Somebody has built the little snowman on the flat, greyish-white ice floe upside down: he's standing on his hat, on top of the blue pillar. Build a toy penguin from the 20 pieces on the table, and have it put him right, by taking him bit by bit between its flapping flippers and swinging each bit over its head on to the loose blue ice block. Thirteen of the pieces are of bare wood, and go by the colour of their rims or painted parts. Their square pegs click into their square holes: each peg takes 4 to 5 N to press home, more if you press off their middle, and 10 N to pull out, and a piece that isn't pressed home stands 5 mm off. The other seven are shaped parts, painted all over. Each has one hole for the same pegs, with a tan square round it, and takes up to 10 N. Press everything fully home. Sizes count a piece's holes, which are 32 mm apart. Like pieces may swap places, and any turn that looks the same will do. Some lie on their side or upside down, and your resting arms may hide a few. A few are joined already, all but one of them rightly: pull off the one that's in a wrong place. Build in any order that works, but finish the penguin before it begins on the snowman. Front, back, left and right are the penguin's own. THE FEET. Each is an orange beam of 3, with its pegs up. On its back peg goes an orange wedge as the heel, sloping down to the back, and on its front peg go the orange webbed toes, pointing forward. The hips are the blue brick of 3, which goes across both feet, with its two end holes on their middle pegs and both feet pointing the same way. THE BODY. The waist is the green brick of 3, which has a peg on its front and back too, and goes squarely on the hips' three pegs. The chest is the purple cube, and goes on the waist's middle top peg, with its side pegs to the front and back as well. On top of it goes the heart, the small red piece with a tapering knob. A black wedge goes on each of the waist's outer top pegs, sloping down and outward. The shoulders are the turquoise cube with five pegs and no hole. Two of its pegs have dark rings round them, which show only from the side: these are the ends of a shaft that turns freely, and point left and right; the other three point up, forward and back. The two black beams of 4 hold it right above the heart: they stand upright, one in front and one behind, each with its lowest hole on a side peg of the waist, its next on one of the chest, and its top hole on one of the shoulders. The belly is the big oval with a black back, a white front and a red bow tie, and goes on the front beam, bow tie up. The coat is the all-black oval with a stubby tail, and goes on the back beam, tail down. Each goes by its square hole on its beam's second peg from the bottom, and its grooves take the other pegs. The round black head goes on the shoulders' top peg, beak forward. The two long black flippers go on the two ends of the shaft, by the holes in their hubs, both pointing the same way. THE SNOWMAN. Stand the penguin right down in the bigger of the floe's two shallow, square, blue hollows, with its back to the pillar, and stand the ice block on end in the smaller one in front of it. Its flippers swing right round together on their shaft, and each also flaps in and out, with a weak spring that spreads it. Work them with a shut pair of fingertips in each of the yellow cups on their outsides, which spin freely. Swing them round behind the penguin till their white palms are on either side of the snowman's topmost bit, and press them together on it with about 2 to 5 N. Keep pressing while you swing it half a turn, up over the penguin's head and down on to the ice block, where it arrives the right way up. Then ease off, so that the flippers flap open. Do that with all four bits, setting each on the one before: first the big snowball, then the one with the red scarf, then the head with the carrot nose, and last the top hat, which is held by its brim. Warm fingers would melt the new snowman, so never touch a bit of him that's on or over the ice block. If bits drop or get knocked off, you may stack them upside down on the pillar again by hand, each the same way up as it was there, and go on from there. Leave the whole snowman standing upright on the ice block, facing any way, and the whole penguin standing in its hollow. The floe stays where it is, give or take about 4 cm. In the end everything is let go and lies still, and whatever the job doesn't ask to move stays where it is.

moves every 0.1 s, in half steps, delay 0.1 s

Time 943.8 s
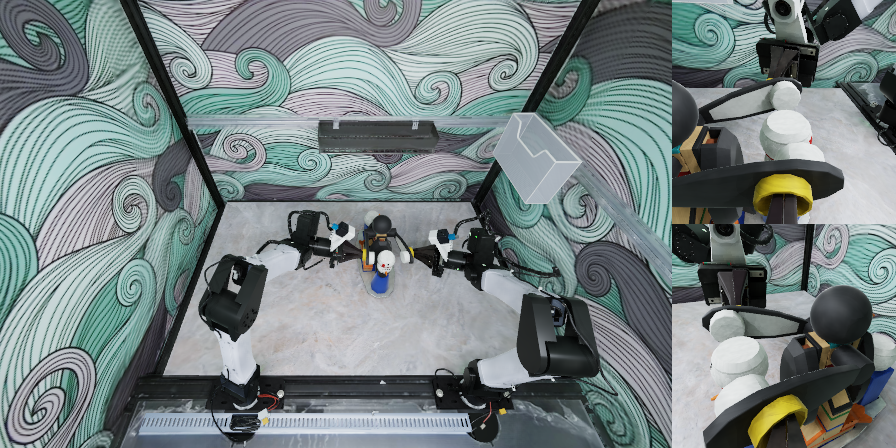C548 R556670373408516534535498594000 L518672370598519494495494400000

R492520491493496501500 L501500504
R492520491493496501500
R495520491493496501500
R496518493493496501500
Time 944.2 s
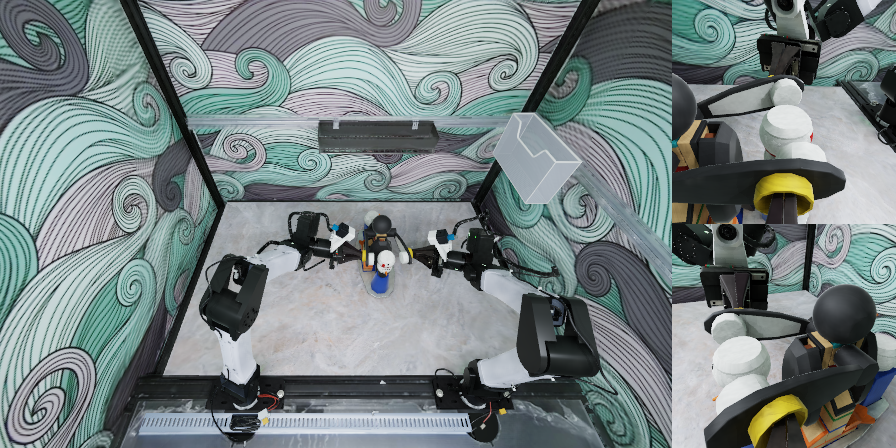C548 R555670373407516534534498594000 L518672370598519494496493400000

R498512494
R499508496
R499506496
R499506496
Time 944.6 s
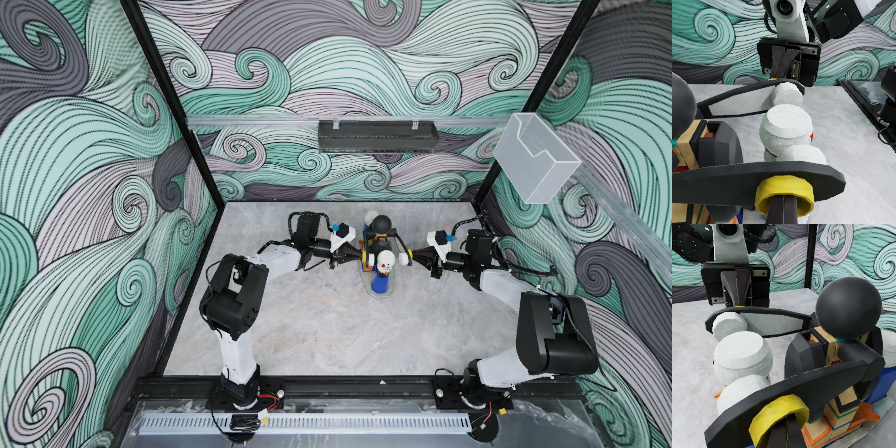C548 R555671373407517533533500594000 L518673370598519494496493400000

R499504496
R499504496
R499504496
R500504497
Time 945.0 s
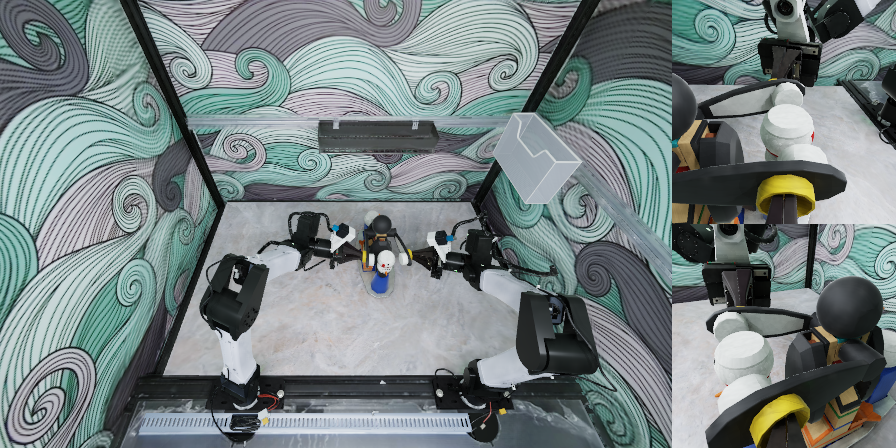C548 R555672372407517533533500594000 L518673370598519495496494400000

R500504497
R500504497
hold
hold
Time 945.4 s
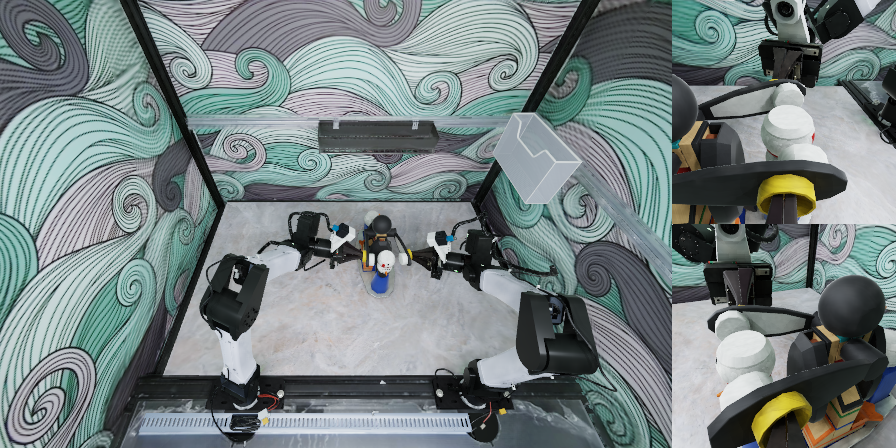C548 R555672372407517532533501594000 L518672370598519495496494400000

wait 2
R493506498 L506504498
R488510495497498500500 L511510498500498503500
R489508496 L510510496
R490508498 L510508496
